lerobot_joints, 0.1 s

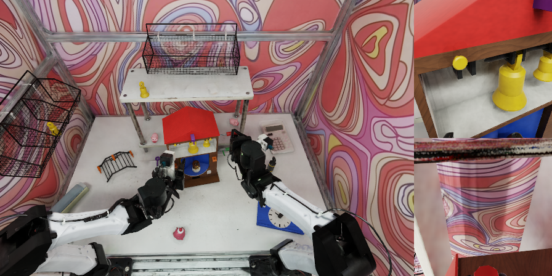R joints 27 72 40 24 16 92, 390 -163 262, 98 17 -14, -13 -3 -99, 14. L joints -58 77 34 36 -41 -4, 294 43 230, 96 -27 -10, -27 -96 0, 38. Camera -123 -58 873, 63 -1 -78, -2 -100 -1
{"right_j1.pos": 27.4, "right_j2.pos": 72.5, "right_j3.pos": 40.2, "right_j4.pos": 23.5, "right_j5.pos": 16.5, "right_j6.pos": 91.6, "right_grip.pos": 17, "left_j1.pos": -58.0, "left_j2.pos": 77.1, "left_j3.pos": 33.5, "left_j4.pos": 36.5, "left_j5.pos": -41.3, "left_j6.pos": -4.4, "left_grip.pos": 44}

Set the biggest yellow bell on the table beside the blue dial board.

{"right_j1.pos": 27.4, "right_j2.pos": 72.5, "right_j3.pos": 40.2, "right_j4.pos": 23.5, "right_j5.pos": 16.5, "right_j6.pos": 91.6, "right_grip.pos": 13, "left_j1.pos": -56.3, "left_j2.pos": 84.0, "left_j3.pos": 36.9, "left_j4.pos": 44.5, "left_j5.pos": -33.4, "left_j6.pos": -1.5, "left_grip.pos": 45}
